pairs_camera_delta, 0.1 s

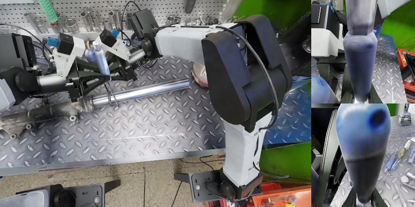R -156 -83 494, -89 45 4, -37 -78 50, 22. L -134 -74 439, 91 -18 38, 37 77 -52, 21. Camera 552, 5 -37 -93

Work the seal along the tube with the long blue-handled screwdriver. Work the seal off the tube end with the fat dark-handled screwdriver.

R: position x=+21 y=-13 z=+7 rotation rx=-1.1 ry=+2.6 rz=+2.7 grip=-22 | L: position x=+7 y=-14 z=-7 rotation rx=+2.3 ry=+1.4 rz=+2.1 grip=-21
